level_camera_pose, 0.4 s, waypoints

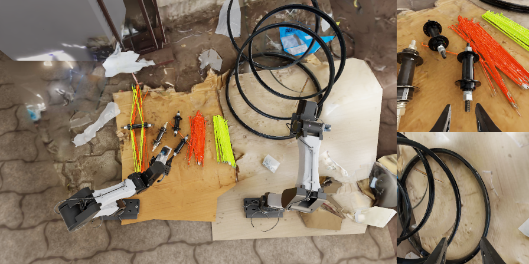R 471 930 344, 38 85 36, -8 42 -90, 42. L -127 1096 232, 41 59 70, 87 -1 -49, 32. Camera 1170, 2 95 31, 100 -2 0
R618732336538585536492542410042 L468774308541559570587499451032

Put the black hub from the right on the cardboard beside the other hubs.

L456758302541561568586499449033
